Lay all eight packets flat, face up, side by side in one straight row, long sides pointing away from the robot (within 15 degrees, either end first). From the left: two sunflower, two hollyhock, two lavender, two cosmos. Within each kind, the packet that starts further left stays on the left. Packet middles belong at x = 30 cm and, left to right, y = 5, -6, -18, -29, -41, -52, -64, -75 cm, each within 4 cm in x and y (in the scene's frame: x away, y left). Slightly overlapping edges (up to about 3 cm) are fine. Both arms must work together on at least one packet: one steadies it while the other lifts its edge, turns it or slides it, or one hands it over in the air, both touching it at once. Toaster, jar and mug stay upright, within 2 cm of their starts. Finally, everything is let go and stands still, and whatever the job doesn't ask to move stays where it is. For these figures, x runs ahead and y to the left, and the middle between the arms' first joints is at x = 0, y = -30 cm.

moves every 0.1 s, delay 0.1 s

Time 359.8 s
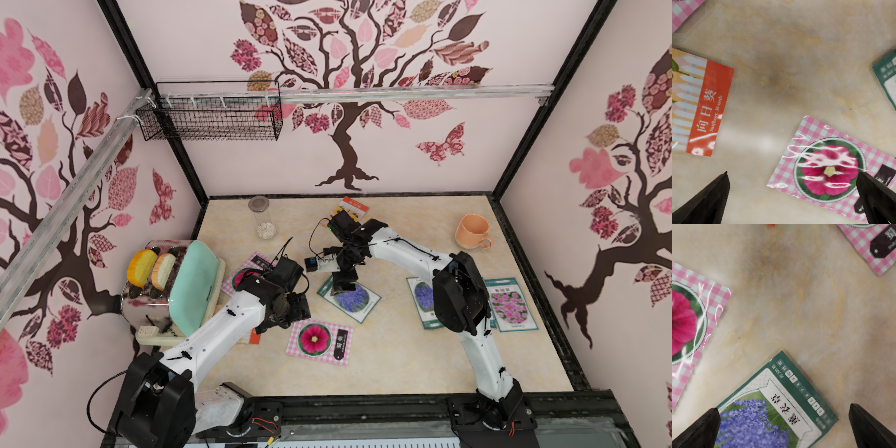C551 R494705361453588496473490596093 L467704334504597523595489530094

R496524492495495496500 L489508481493494500500
R497523493495496496500 L490508481493495500500
R497523494495496496500 L490508481493495500500
R497524494495496496500 L491508481493495500500
R498524493495496496500 L492507482493495500500
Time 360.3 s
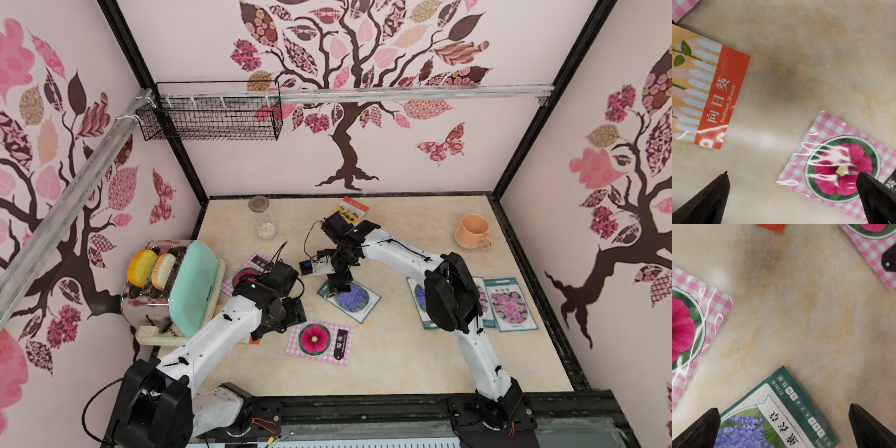C551 R490706361453588494469490595093 L465706332502598521593490535094

R501523493495497495500 L493505484494496500500
R503521493496498495500 L494504485494497500500
R504520494496498495500 L495504486495498500500
R505520494496499495500 L496504487494498500500
R506520495496499495500 L496504487494498500500
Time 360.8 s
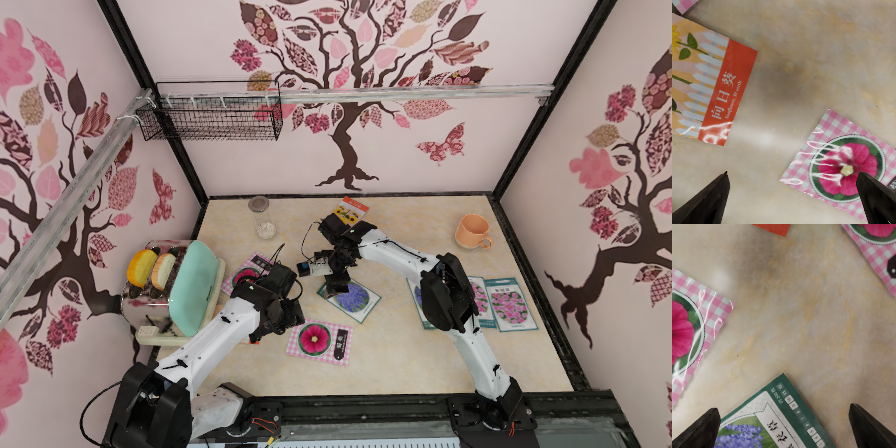C551 R489707361453588492467491594093 L464707331502598521593490536094

R506520495496499496500 L496504487495498500500
R505518495496499496500 L497503489495498500500
R504513496497500497500 L498502492497499500500
R503507497 L499501496
R502502499
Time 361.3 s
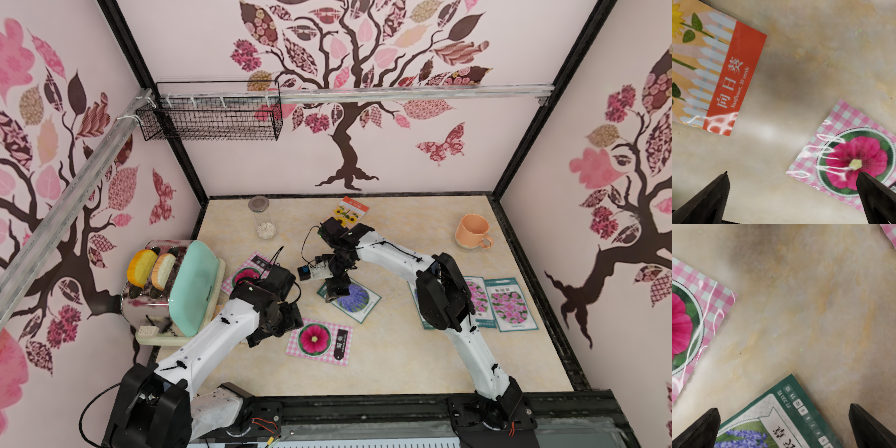C551 R490712359456589489466495594093 L463707328502599516592492538094

hold
hold
hold
R501510499499500499500 L512492496497500499500
R501519498 L524484491494500497500
R500523499499500498500 L531479490492500496500
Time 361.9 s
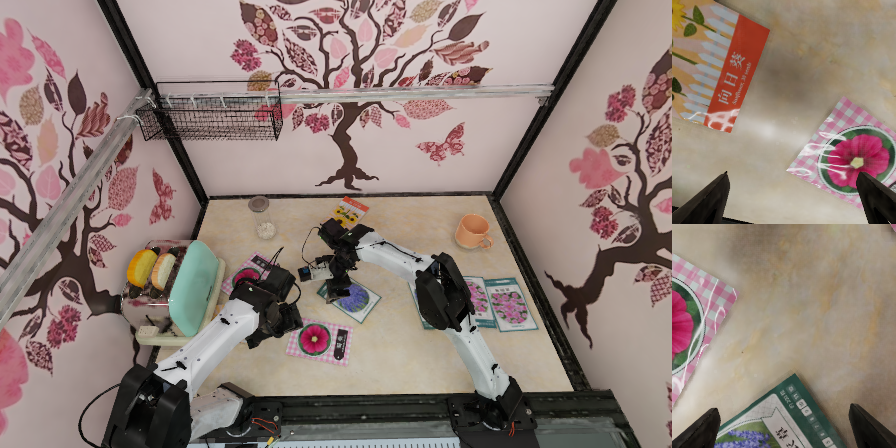C551 R491713359457590488466496594093 L465706326502599514592492538094

R500524500499499498500 L538482489490500495500
R498519502500499499500 L539489484488499495500
R498514502500499499500 L538494481487499495500
R498511502 L540497481487498495500
R498512502 L542499482487498494500
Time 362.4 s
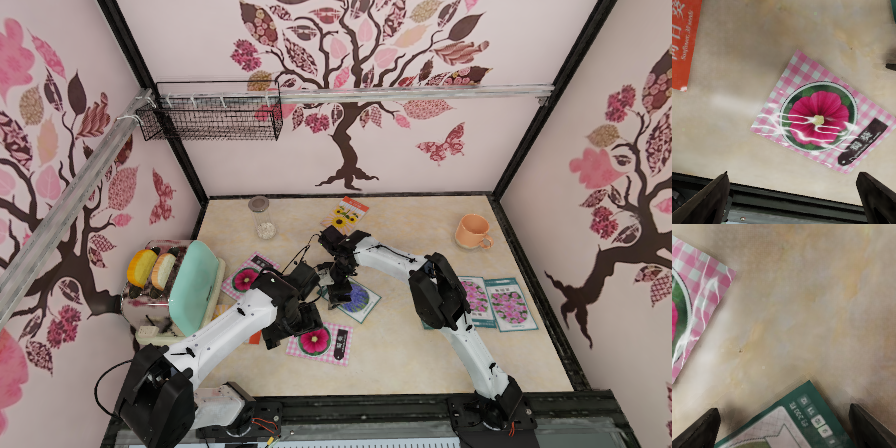C551 R492720358460590486466500594093 L480702321510600502592490538094

R498514502 L542501484487498494500
R504513499499499499500 L542505484487498494500
R509513496498499498500 L543508484488498494500
R513513494496499497500 L543509485489499494500
R519513496497501497500 L543515487490499493500
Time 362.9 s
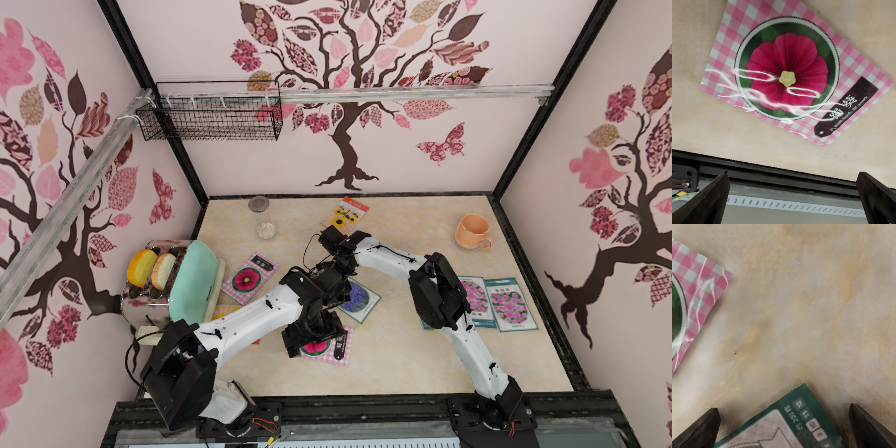C551 R491720358457589486464498593093 L494705314514598487592492539094

R525512498497502496500 L542520490491498492500
R528512498498502494500 L539523491492499493500
R529512506499509493500 L529516495494499494500
R531512514500517493500 L518510497497499496500
R535512519500524492500 L510504498498499498500
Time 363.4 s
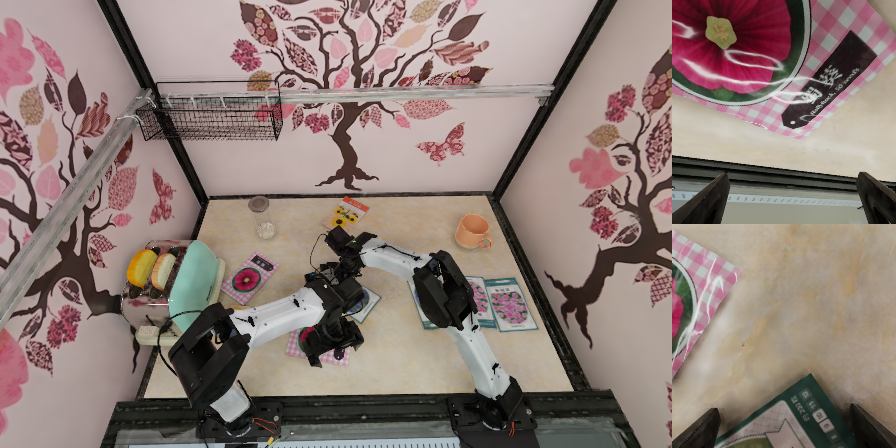C551 R494720358452587486467498594093 L505711311521595479590489541094

R537512523500529492500 L506503498
R539512524500532491500 L503503497
R540512525499534491500 L503503497
R541512524498536491500 L503503498
R543512523498536491500 L502503498
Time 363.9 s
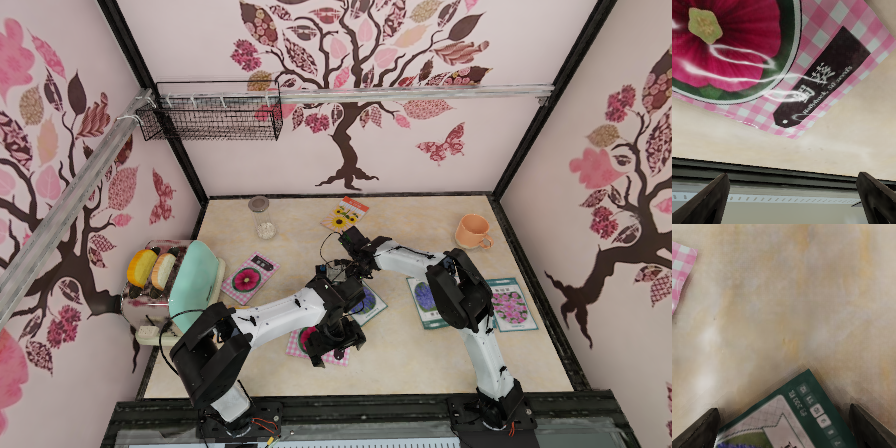C551 R501720363450586499494498600093 L506712311522595478590489542094

R546512520498536492500 L502501500
R548512518497537492500
R551512515497537492500
R553512513496537492500
R558512508496536493500
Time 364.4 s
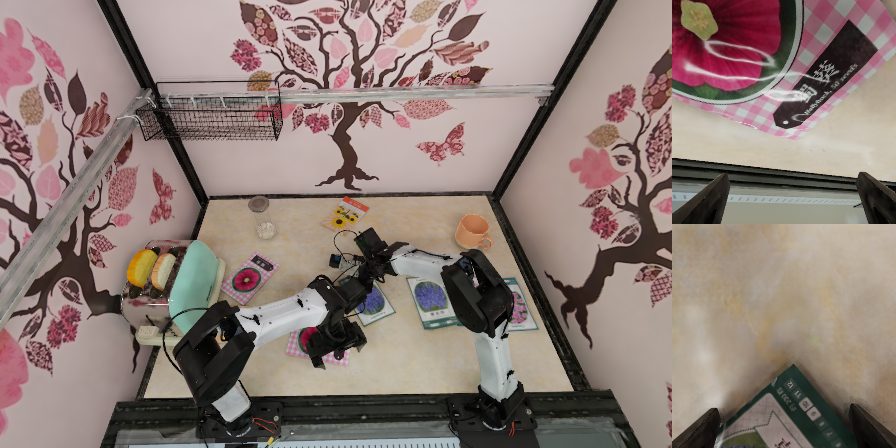C551 R512720368452586515528499596093 L506713311521595477590490542094

R562512504496535493500
R564512497496531493500
R563512492496528494500
R556511488496521494500
R548511486495516494500
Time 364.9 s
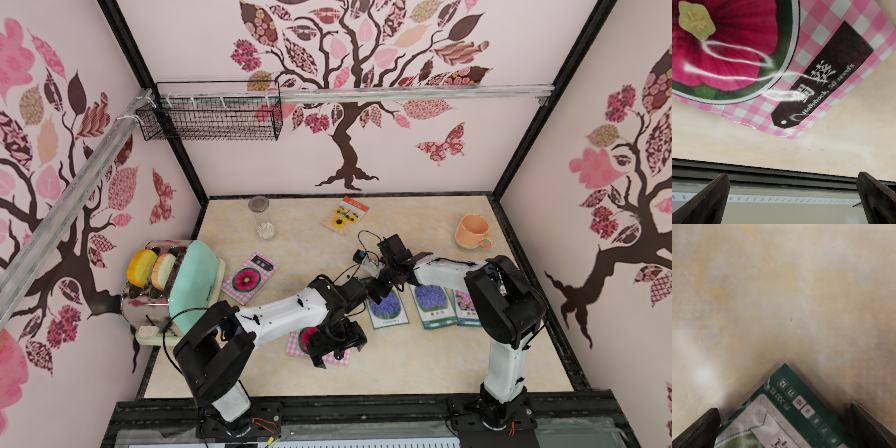C551 R529720367458586528554499584093 L506712311522595478590489542094

R537511488495511494500
R529511489495509495500
R520507494496507495500
R514504498496507496500
R510496502498506497500
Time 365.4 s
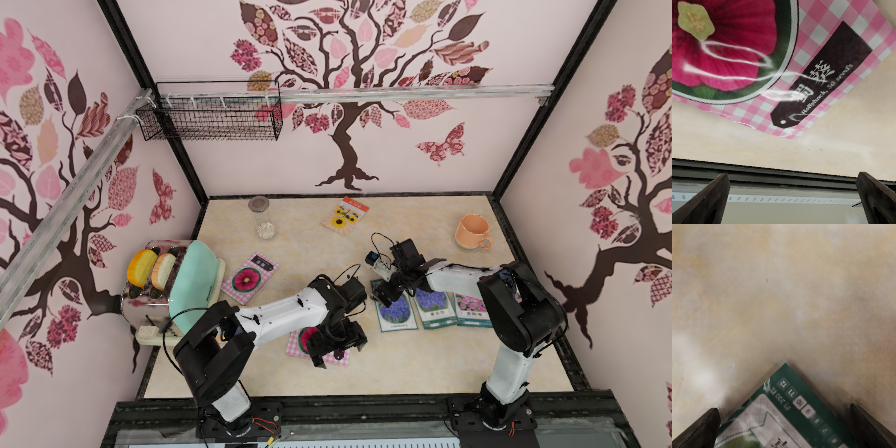C551 R534720366459586530558499581093 L506712311522595478590489542094

R507490505499507498500
R506489506500506498500
R505484506501506499500
R504480508502505499500
R504476508503505500500
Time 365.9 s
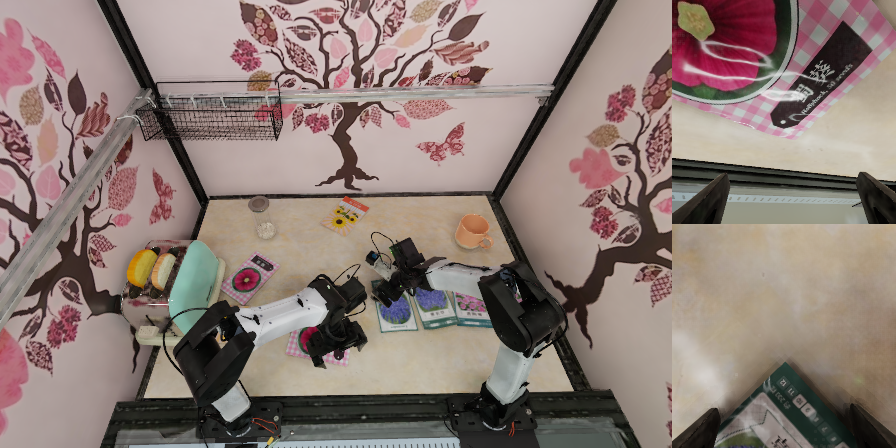C551 R536720366462588528560500580093 L506712311522595478590489542094

R502474510504504501500
R501471511506504501500
R499469514507504502500
R498468515507504502500
R498468516507504503500
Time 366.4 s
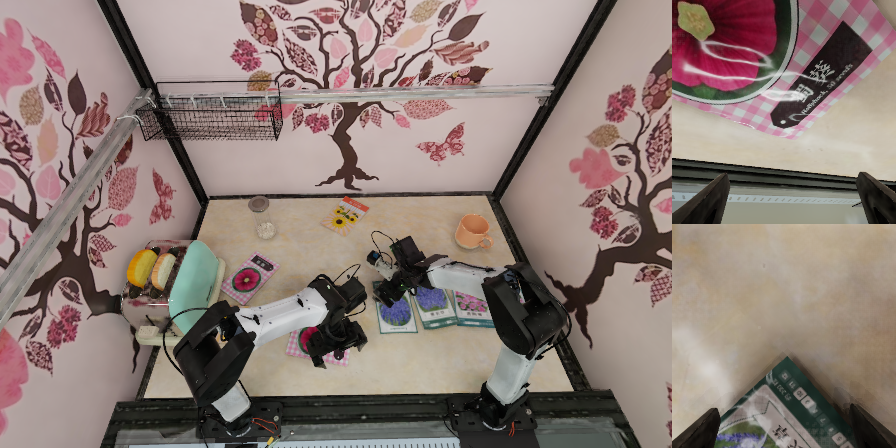C551 R536718365464589527561501579093 L506712311522595478590489542094

R498471515507503503500
R499474514507503503500
R498476513507503502500
R498477514507503503500
R498476515508503503500
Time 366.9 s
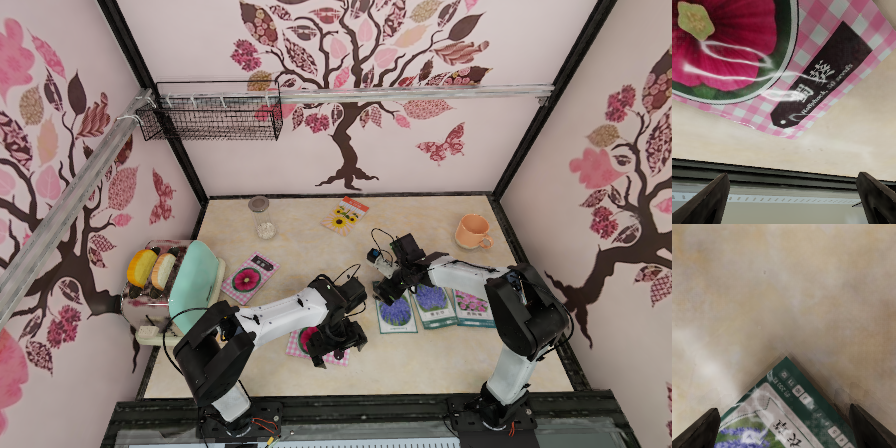C551 R536716365464590526561501579093 L506712311522595478590489542094

R498476515508503503500
R498478514507503503500
R499486511505502502500
R500495506503502501500
R501501503
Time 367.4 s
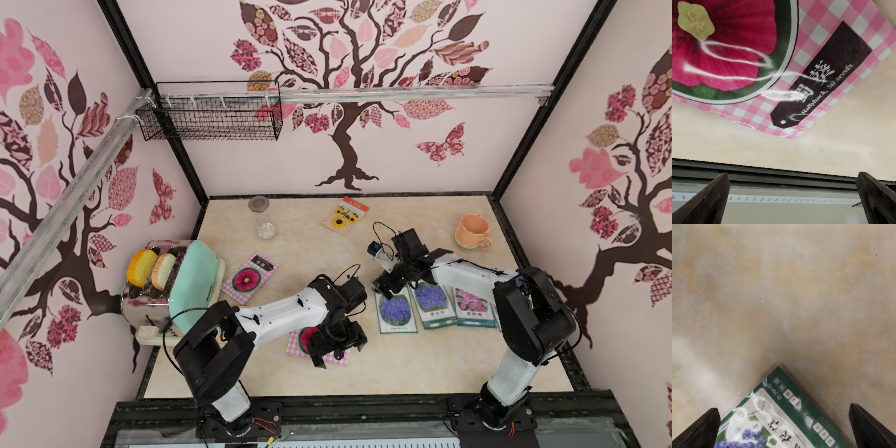C551 R536710368462587533563498578093 L506712311522595478590489542094

R500502501
R500503499
R500503498
R500503498
R501504497
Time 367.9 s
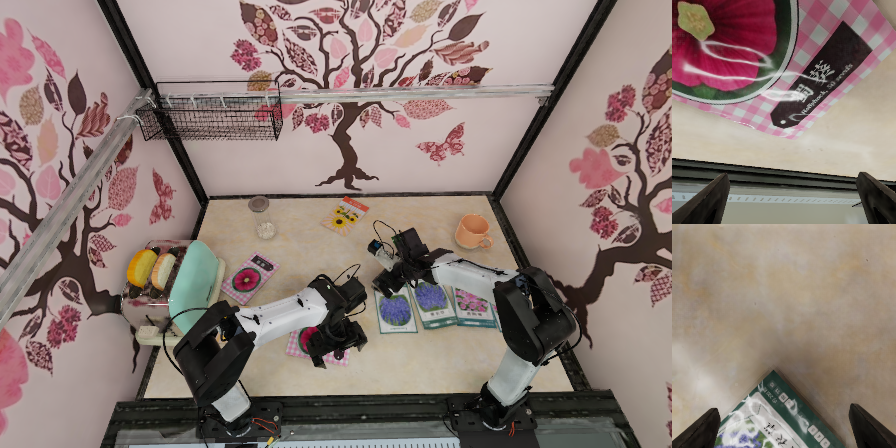C551 R535710369462586534563497577093 L506712311522595478590489542094

R501504497
R501504497
R500502498
hold
hold
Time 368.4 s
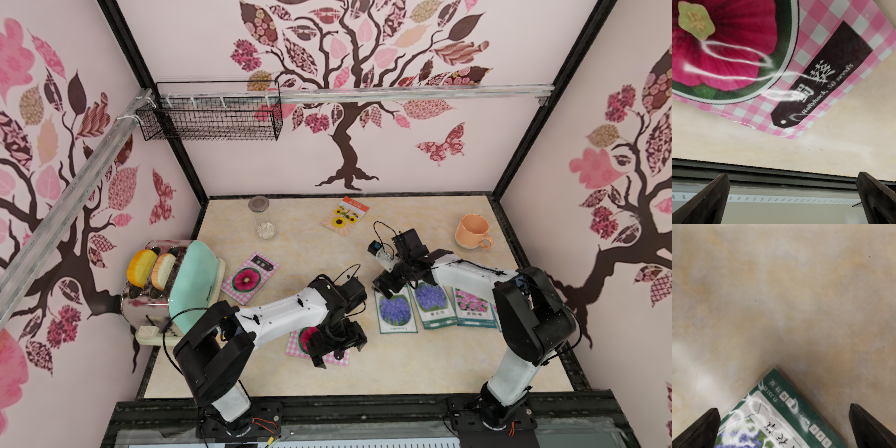C551 R536710369463586534563497577093 L506712311522595478590489542094

R510485506498499499500
R519470513498500498500
R530457523497499497500
R535452527497498497500
R536463521495496496500
R534479512492495495500
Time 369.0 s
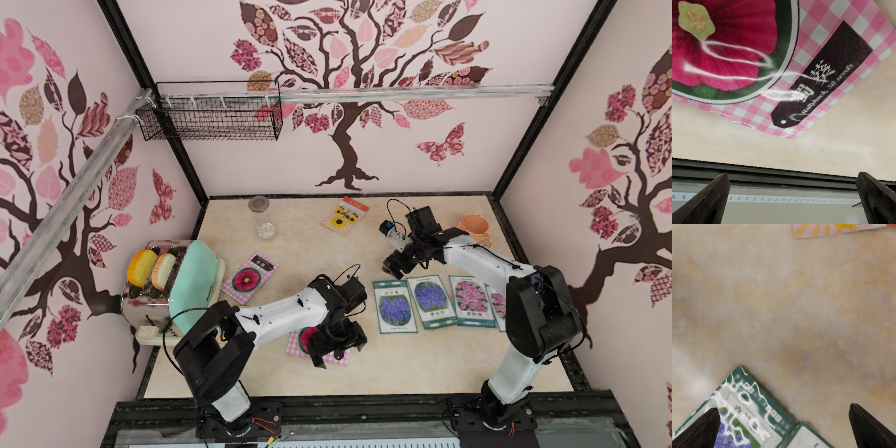C551 R547694381466586538567494574093 L506712311522595478590489542094

R529495505489494494500
R519506499489494495500
R516511499490494496500
R514511500492494497500
R512509504493495498500
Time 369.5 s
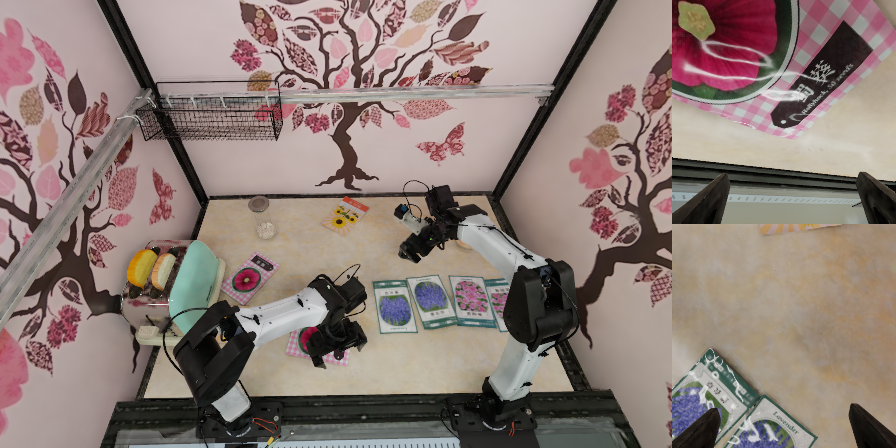C551 R556691386470590532565495576093 L506712311522595478590489542094

R512508505495496499500
R508507503495496500500
R506507502496496500500
R504506503496496500500
R504507503496497500500
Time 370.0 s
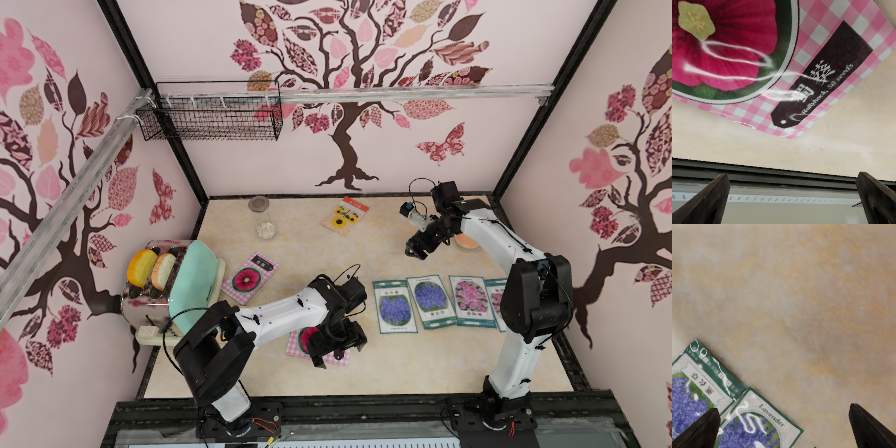C551 R561692388471591530565496576093 L506712311522595478590489542094

R505506503496497500500
R504506502496497500500
R502506500496497500500
R499505499496497501500
R498506498496497501500
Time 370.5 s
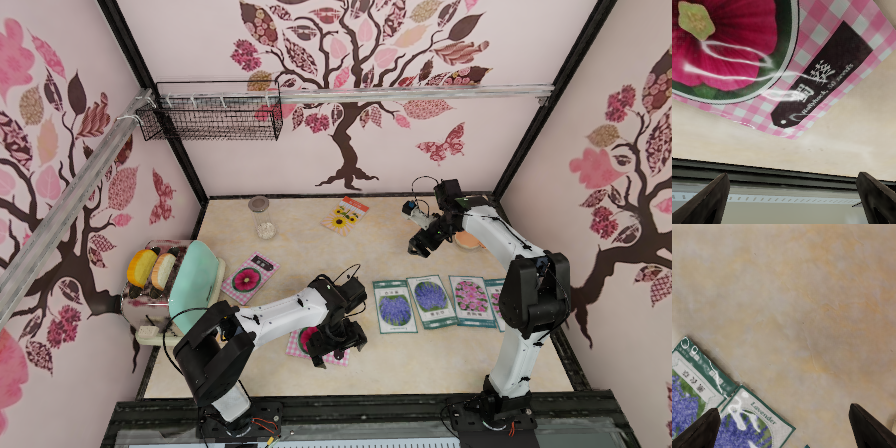C551 R563693390472592529565496576093 L506712311522595478590489542094

R498506499497497501500
R498505499497497501500
R499505498497498501500
R499502499
hold
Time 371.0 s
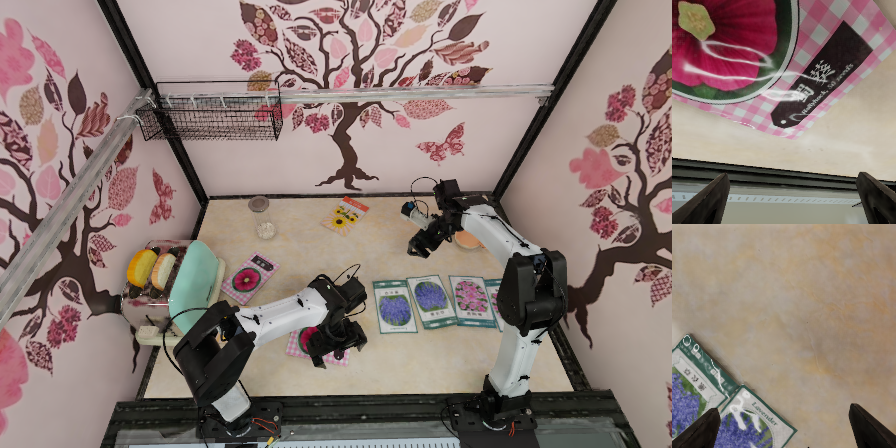C551 R563694389471592526563499578093 L506712311522595478590489542094

hold
hold
hold
hold
L499513499499501501500
L499526499498502503500
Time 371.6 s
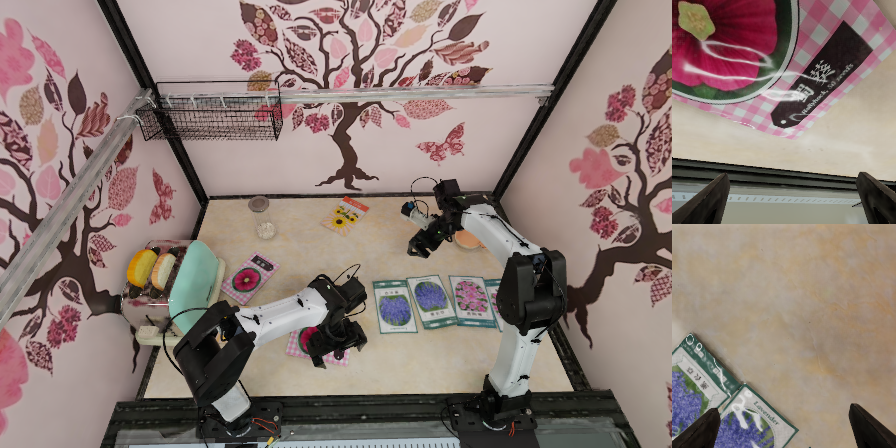C551 R562694389470592525563499578093 L506712311521595478590490542094

L497531498497502506500
L494531496496502507500
L494524496498502505500
L495520497499502502500
L491515501500502502500
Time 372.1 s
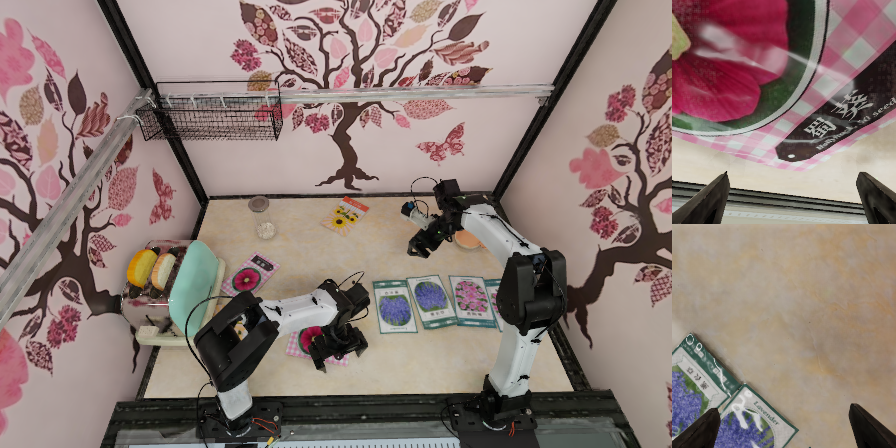C551 R562694389470592525563499578093 L506722310515595472591498541094

L486510505500502503500
L482507512500502502500
L479505517500503502500
L476505513499511503500
L475505507498519505500
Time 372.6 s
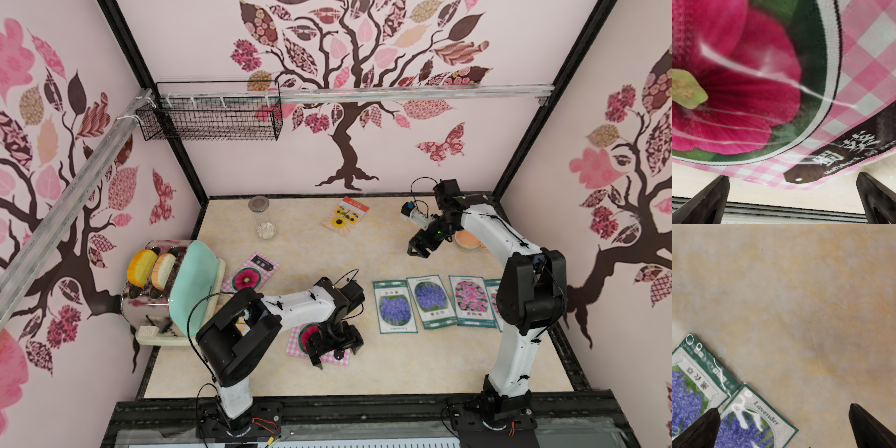C551 R562694389470592525563499578093 L502723314515595472592497539094

L477505504499524505500
L477504504499527504500
L477504505499528504500
L478504506499528504500
L480505508499529503500
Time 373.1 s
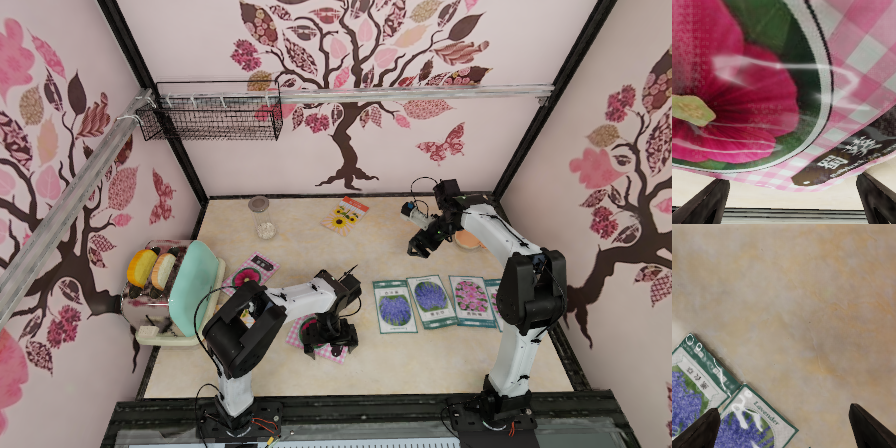C551 R562694389470592525563499578093 L499723316506595469599497510094

L480504509499529503500
L481504510499529503500
L482504512500529502500
L484504514500529502500
L485504516500529502500
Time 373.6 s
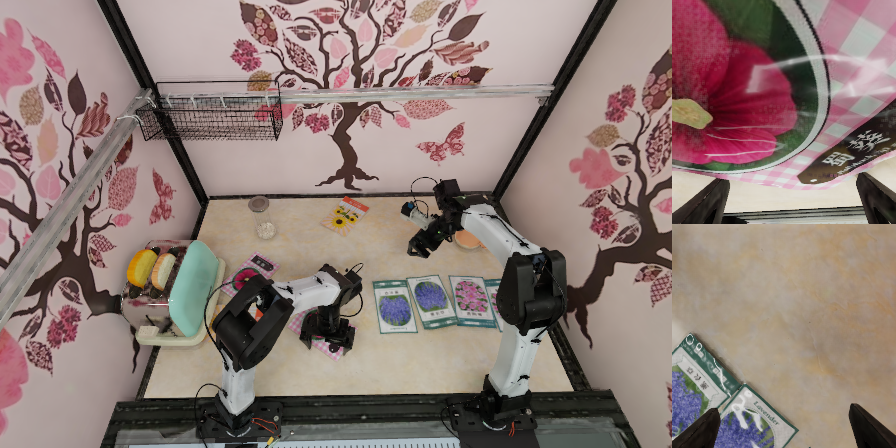C551 R562694389470592525563499578093 L496723319496594467597497478094

L487504519500529501500
L488504520500530501500
L489504522501530501500
L491504523501530501500
L494504524500529501500
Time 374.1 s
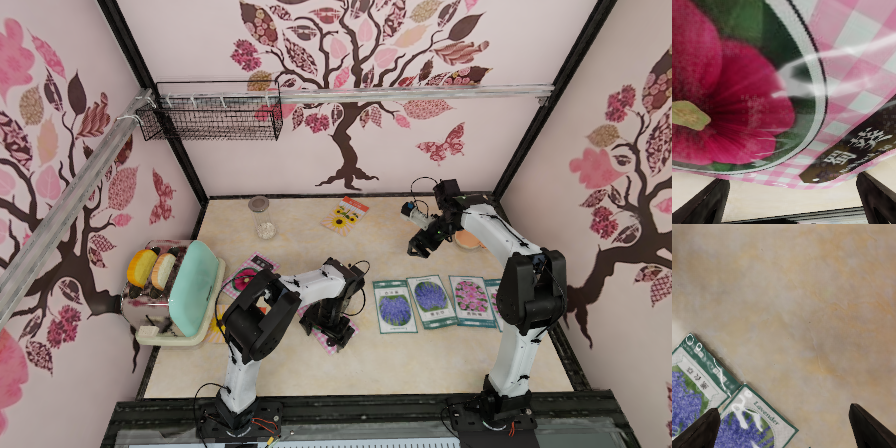C551 R562694389470592525563499578093 L494723324485594470584497446094

L496503525500529501500
L498503527500529501500
L500503527500529500500
L507503529500528500500
L513503530500527500500
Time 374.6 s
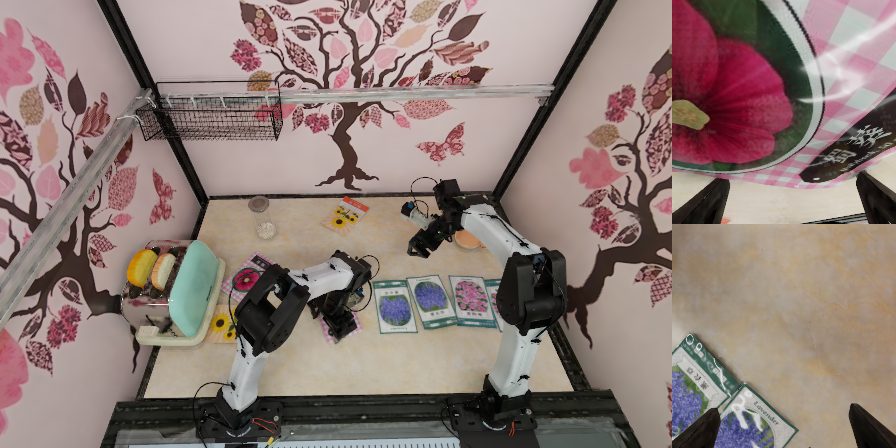C551 R562694389470592525563499578093 L495723333477595478562497421094

L521503528500521500500
L527504524500516500500
L526504516499508501500
L524504510499502501500
L514505504
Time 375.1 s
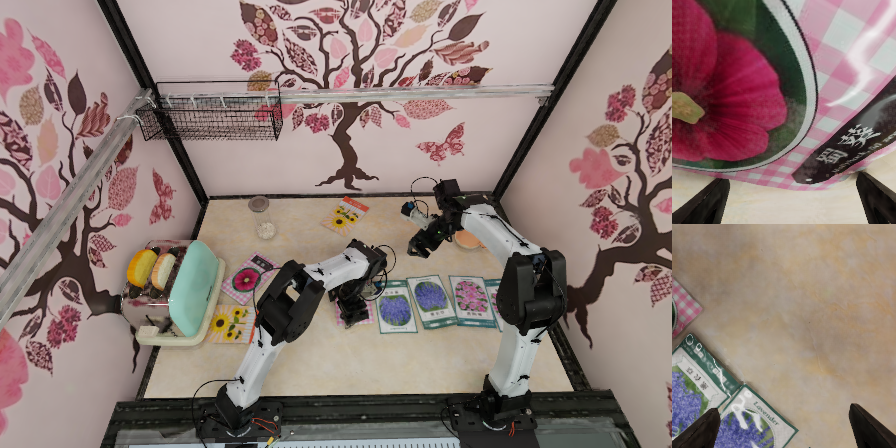C551 R562694389470592525563499578093 L507723344476596484547497412094

L507505500498497502500
L500502496499497501500
L497499494500497500500
L496491494502498498500
L495483493504498496500
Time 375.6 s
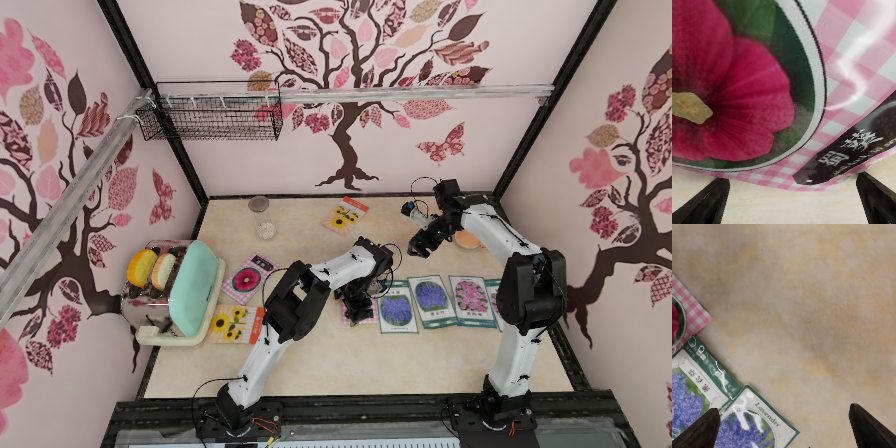C551 R562694389470592525563499578093 L508723344475595483548497412094

L497469495505499495500
L501455499506499494500
L502461501505499495500
L501473499503499497500
L498485498
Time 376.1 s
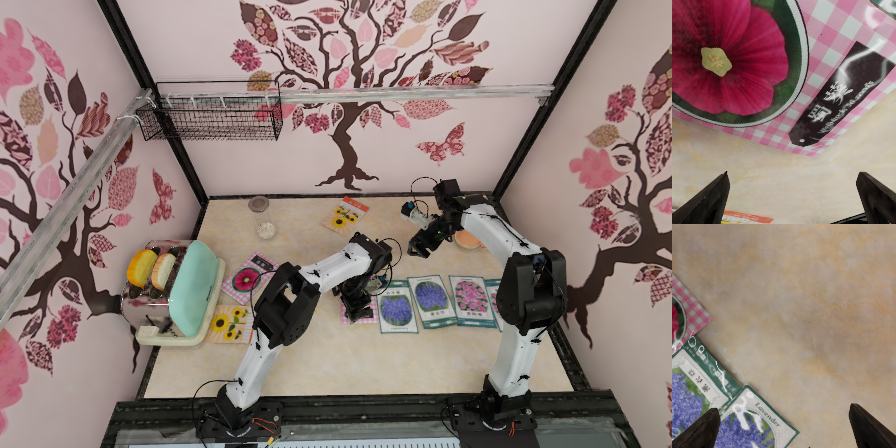C551 R562694389470592525563499578093 L508714344479597487549499413094

L498490497
L499491498
L499491499
L500491499
L500492499
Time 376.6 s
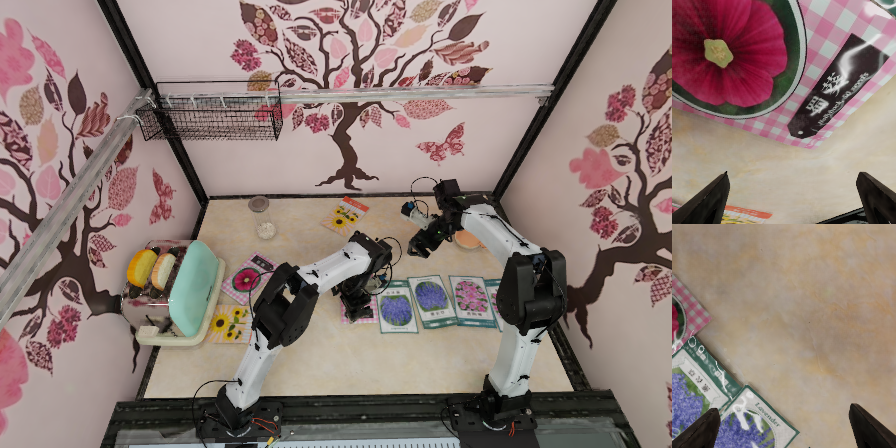C551 R562694389470592525563499578093 L507713343479597487549499413094

L500495499
hold
L499502499
L499503499
L499503499
L499503499
L499503499
L500502500
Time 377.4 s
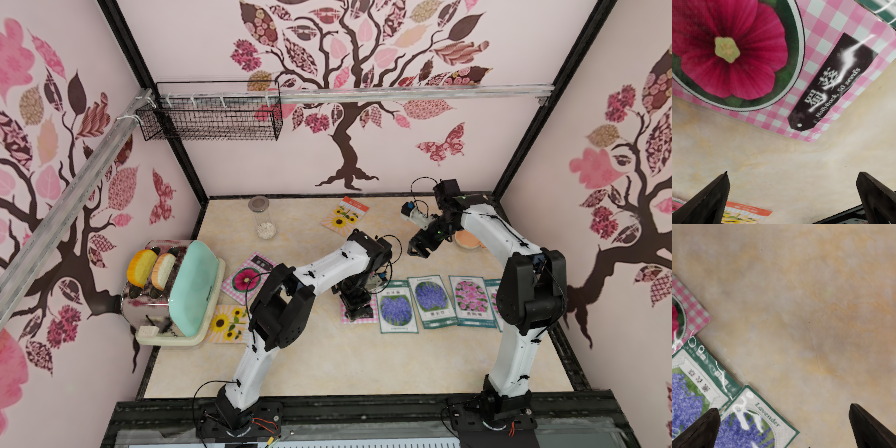C551 R562694389470592525563499578093 L507711343480597488549500413094

L500502500
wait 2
L487496506501499499492
L475490511502497498492
L466483515503496497495
L462479522505495495491
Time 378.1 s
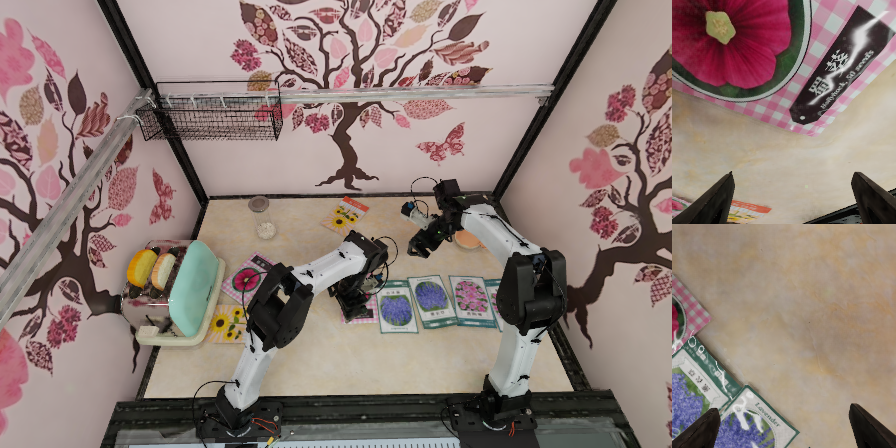C551 R562694389470592525563499578093 L501711343479597486552499415087

L461481524506496495491
L461487522506498496495
L461491522505499497490
L461493523506499497491
L461493524506498496495
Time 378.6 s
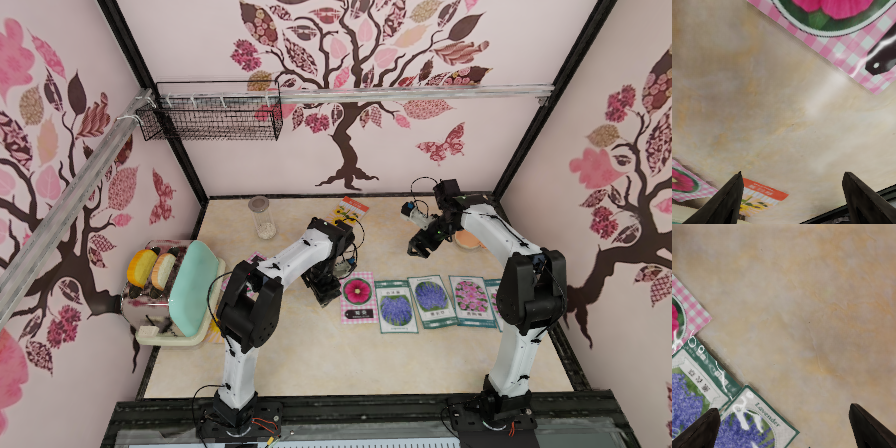C551 R562694389470592525563499578093 L485706350485598488559499419069

L460494524507498496490
L460494524507498496490
L460495524507499496495
L461497524506499496491
L460498524506499496491
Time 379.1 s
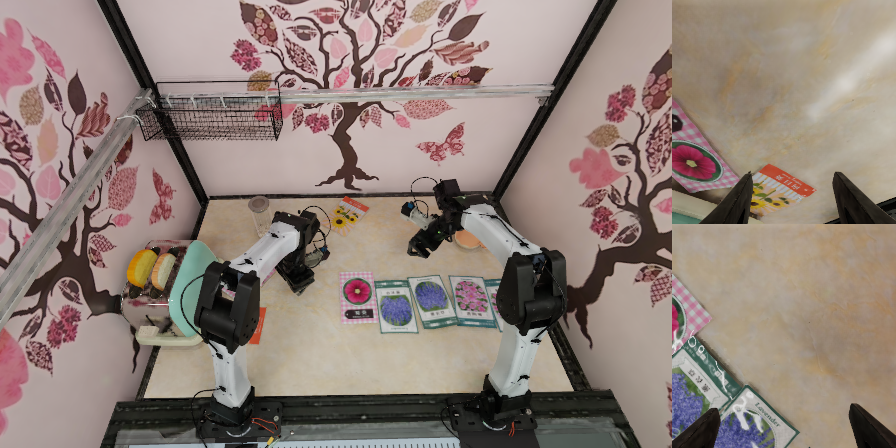C551 R562694389470592525563499578093 L468704357489599491566500424056

L461499524506499496495
L461500524506499496491
L461501524507499496491
L462502524507499495495
L463505524506498495490
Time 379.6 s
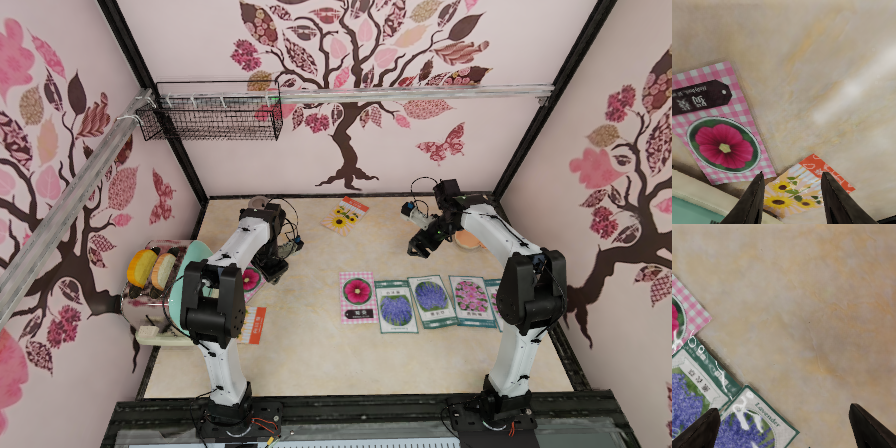C551 R562694389470592525563499578093 L450705364492600495571502429043

L463508523505498495490
L466510523505499495495
L477510521504501496500
L482511522504501496492
L485511522504501496492
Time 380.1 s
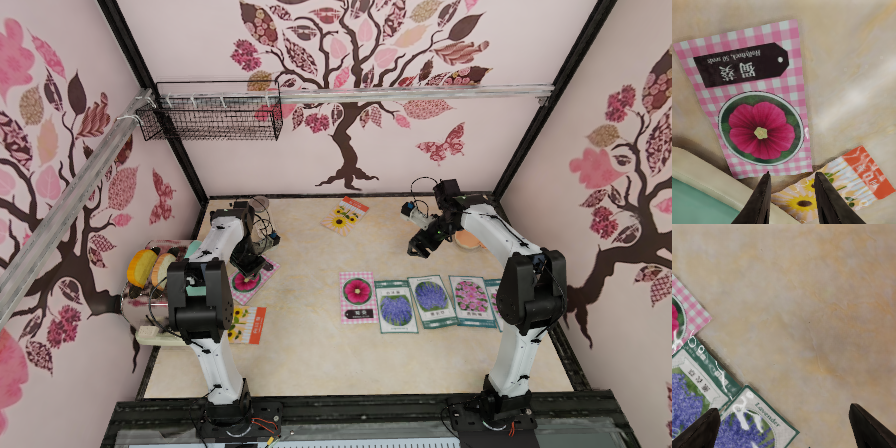C551 R562694389470592525563499578093 L437707367496600497575501434030

L485511521504501496495
L485511519504500497500
L487510517504500498500
L490508517504501498500
L491508516504501497500
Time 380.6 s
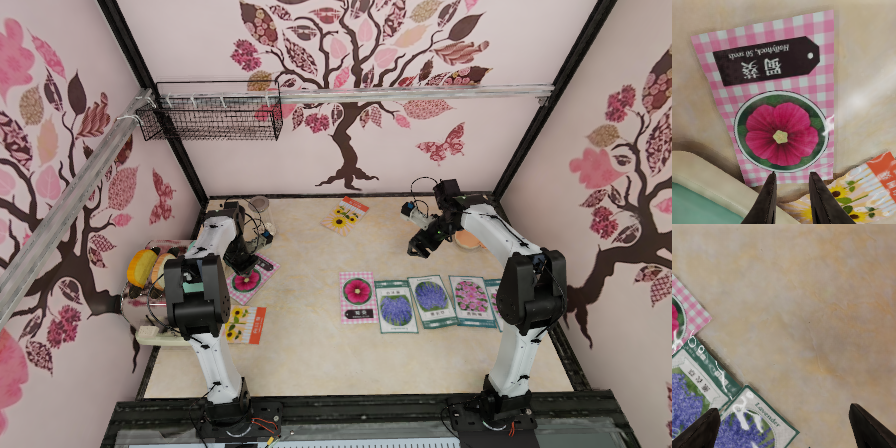C551 R562694389470592525563499578093 L432710370498600499576501435025

L491508515503501497500
L491508515503500497500
L492507515503500498500
L494506514503501498500
L496505513503501498500
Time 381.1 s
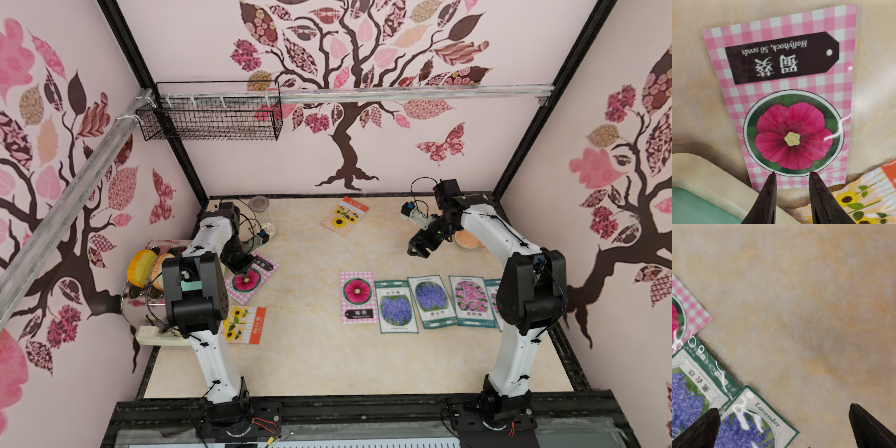C551 R562694389470592525563499578093 L429711371499600499576500435025

L497504512503501498500
L498504512503501498500
L498504512503501499500
L497504511502501499500
L498504509
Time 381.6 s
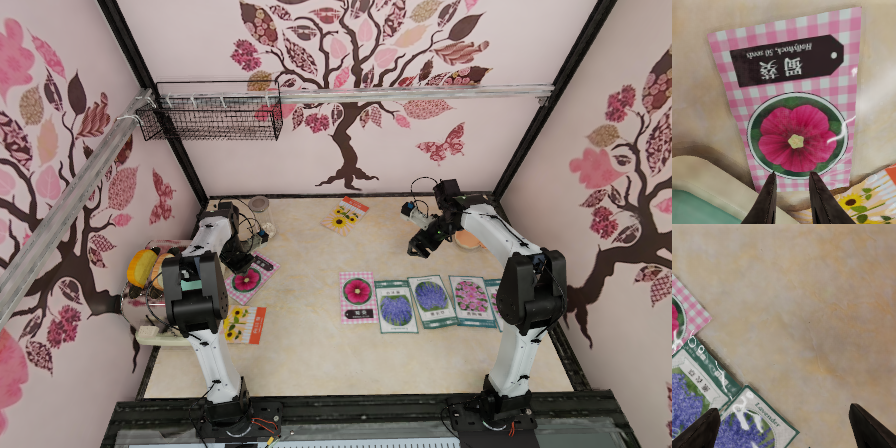C551 R562694389470592525563499578093 L429712373500600501576501435025

L499502506
L500500503
hold
hold
hold
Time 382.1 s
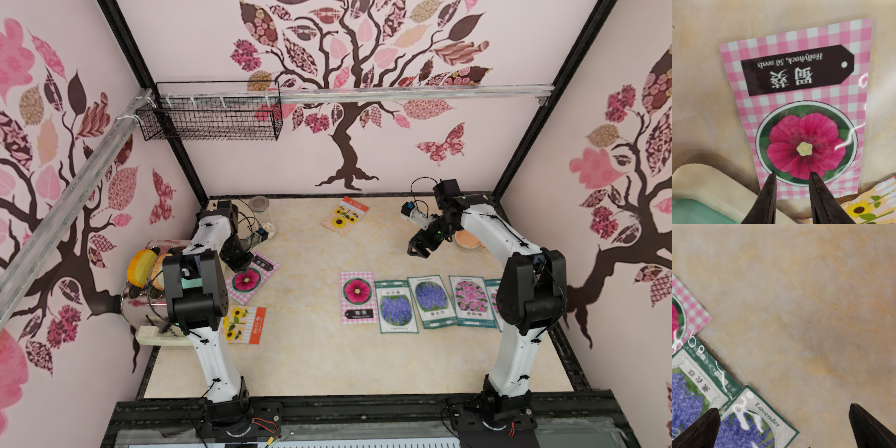C551 R562694389470592525563499578093 L429712375500600502576501435025

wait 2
L501515498498500499500
L502529496497500499500
L502534494495500499500
L502533491493500499500
L502526493495500499500
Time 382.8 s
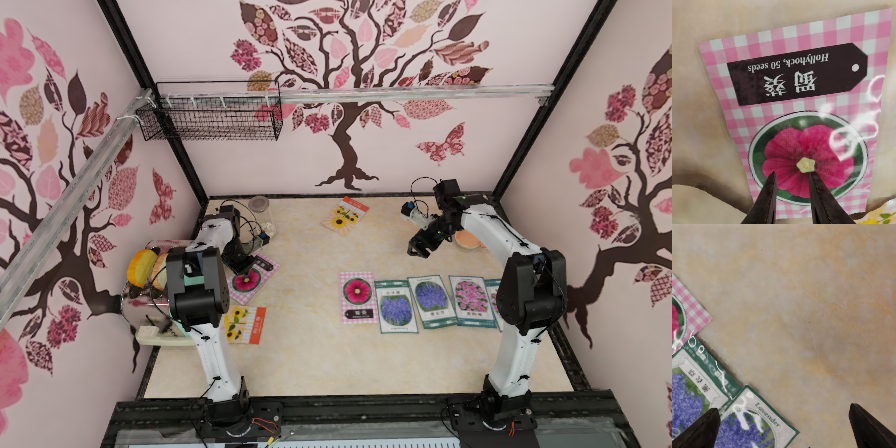C551 R562694389470592525563499578093 L429720374501600498576498435025

L501522495
L506516495
L511515495
L520515495
L527515495
L540515495
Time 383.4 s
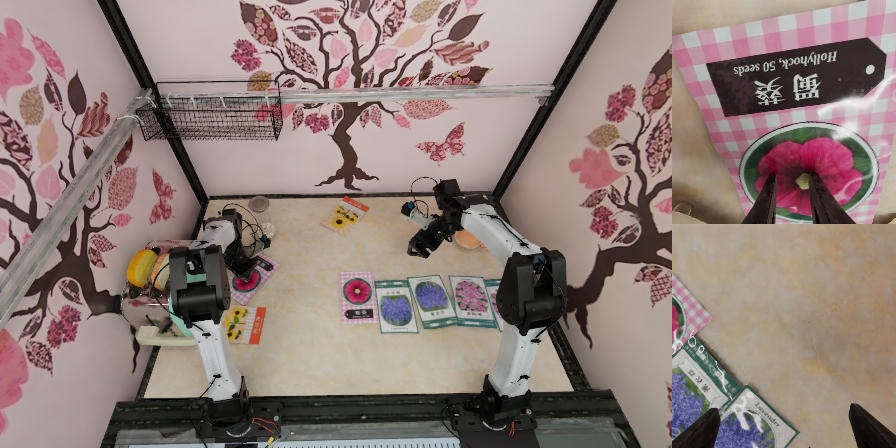C551 R562694389470592525563499578093 L430722374501600497576498435025

L549515493
L553515492497499498500
L553515491496498497500
L551515491496497497500
L549515492495496497500
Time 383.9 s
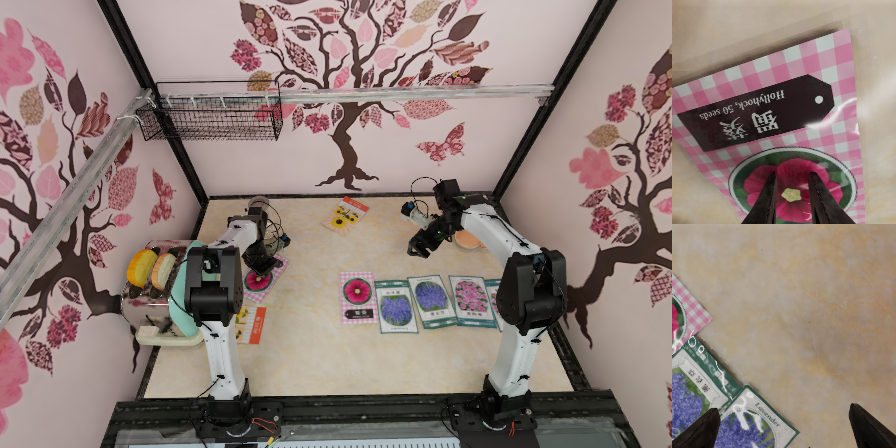C551 R562694389470592525563499578093 L447722377499600500574501433025

L549515493495496497500
L549515495495496497500
L543515493495497498500
L537515492494497498500
L526515491494497499500
